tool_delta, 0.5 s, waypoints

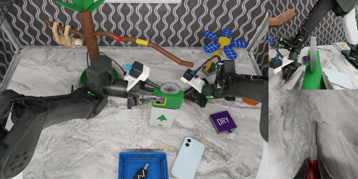R 218 701 463, -62 70 35, 50 0 87, 18. L 78 505 336, 99 3 -14, -14 0 -99, 27. Camera 714, 1 82 57, 100 -1 0

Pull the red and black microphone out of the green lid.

R500500500500500500517 L497499500501499500473
